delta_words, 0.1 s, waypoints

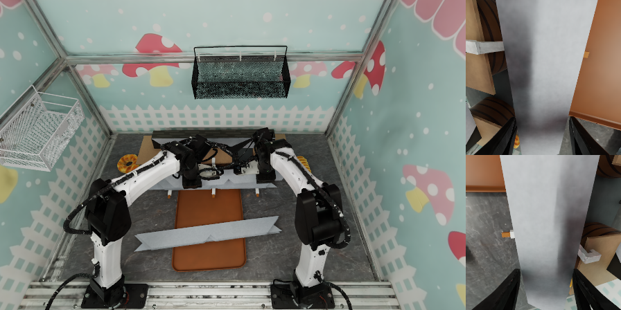R 118 768 525, -3 95 30, -8 -30 95, 59. L -150 774 505, -4 95 31, 9 31 -95, 59. Camera 894, 0 78 63, 100 0 0

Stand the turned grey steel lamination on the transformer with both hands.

R left 38 up 45 away 21 tipaway 24 cw 3 tipleft 2 close 5 L left 39 up 51 away 26 tipaway 24 cw 3 tipleft 2 close 5
